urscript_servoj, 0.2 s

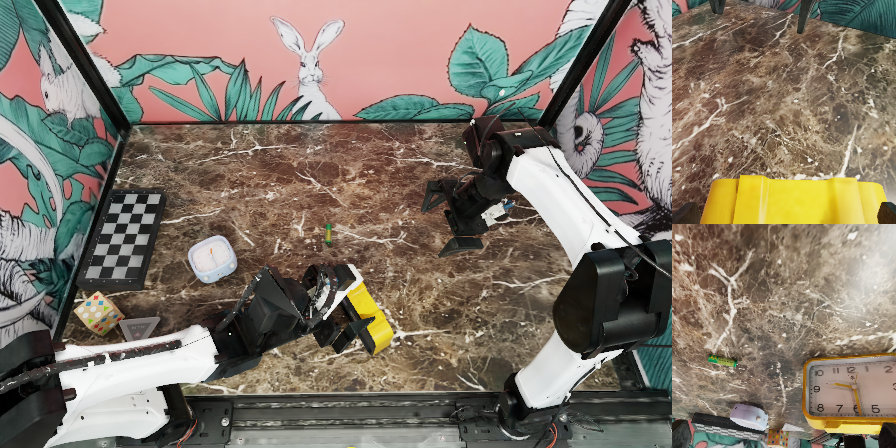R joints 9 100 87 -74 -25 87, 314 -177 159, -2 42 -91, -97 -21 -8, 96. L joints -60 71 27 19 -1 0, 183 -16 143, 45 -79 -42, -86 -50 1, 95. Camera -83 20 836, 52 -1 -85, -1 -100 0
servoj([0.1595, 1.7387, 1.5226, -1.2974, -0.4306, 1.5178]) # right
rq_move(1) # right
servoj([-1.0506, 1.2348, 0.4691, 0.3335, -0.0159, -0.0018]) # left
rq_move(2) # left

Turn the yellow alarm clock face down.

servoj([0.1606, 1.7387, 1.5226, -1.2974, -0.4306, 1.5178]) # right
rq_move(0) # right
servoj([-1.0701, 1.3125, 0.4629, 0.4726, -0.0347, 0.0001]) # left
rq_move(0) # left
